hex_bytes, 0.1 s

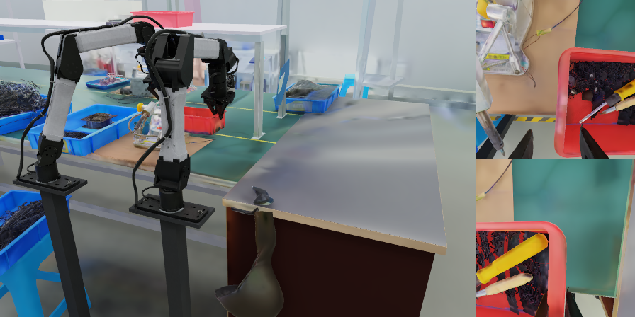R -68 382 1262, -1 95 32, 92 13 -38, 13. L -258 337 1322, 18 95 24, 94 -10 -32, 39. Camera 556, 0 40 92, 100 0 0

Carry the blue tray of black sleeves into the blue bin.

800800800800800800FFF8037FC80580080080090E
